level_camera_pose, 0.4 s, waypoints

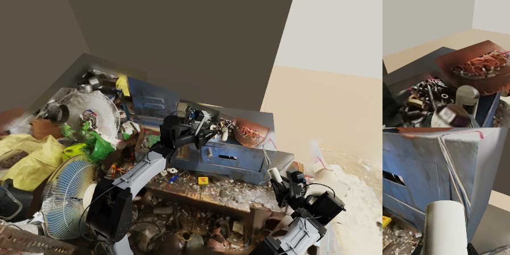R 305 700 370, -34 20 92, 94 2 34, 36. L 68 577 526, 92 9 39, 39 -1 -92, 29. Camera 902, -2 73 68, 100 3 0
R576675343466520592594502534036 L517644382592509539539499408029

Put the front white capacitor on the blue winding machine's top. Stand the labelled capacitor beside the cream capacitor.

R576675343466520592594502534000 L518645382592509539539500408000
